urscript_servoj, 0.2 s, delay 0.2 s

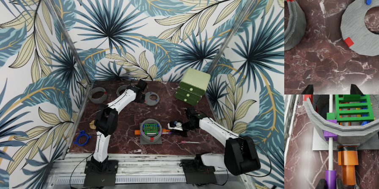R joints 10 76 40 -48 -42 -77, 191 -157 89, -5 67 -74, 100 2 -6, 14. L joints -30 121 105 -51 -10 -20, 443 75 117, 39 -5 -92, -17 -99 -1, 47. Camera -99 68 890, 61 -2 -79, -1 -100 2
servoj([0.1820, 1.3275, 0.7009, -0.8306, -0.7341, -1.3480]) # right
rq_move(216) # right
servoj([-0.5273, 2.1060, 1.8253, -0.8932, -0.1705, -0.3409]) # left
rq_move(120) # left

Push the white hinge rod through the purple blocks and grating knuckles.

rq_move(221) # right
servoj([-0.2891, 2.2423, 1.9198, -0.7118, 0.0282, 0.0613]) # left
rq_move(118) # left
